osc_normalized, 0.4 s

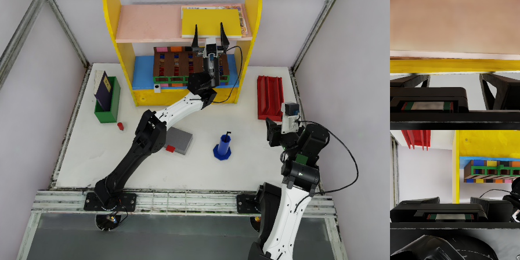R 216 -300 310, 93 17 -33, -17 98 0, 50. L 480 -69 462, 69 10 72, -6 100 -8, 79. Camera -198 -24 969, 49 -1 -87, 1 -100 1

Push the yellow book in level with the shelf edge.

[0.001, 0.000, -0.002, 0.000, 0.000, 0.000, -0.07, -0.134, 0.057, -0.029, 0.000, 0.036, -0.002, -0.72]
